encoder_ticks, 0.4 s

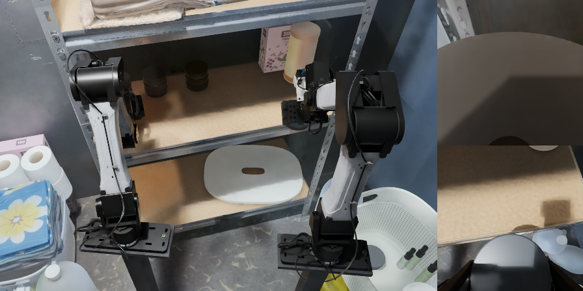R joints 5 93 49 -9 -5 -5, 398 -182 72, 59 13 -79, 20 -98 -2, 78. L joints 14 119 33 69 -7 -2, 441 359 51, 89 35 -29, 36 -93 -1, 78. Camera -417 -24 823, 67 6 -74, 9 -100 0
2105,3111,2609,1948,1997,1995,78,2204,3402,2429,2830,1966,2027,78

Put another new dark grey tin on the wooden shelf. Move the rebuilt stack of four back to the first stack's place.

2104,3104,2630,1941,2015,2002,67,2207,3391,2424,2868,1959,2023,67
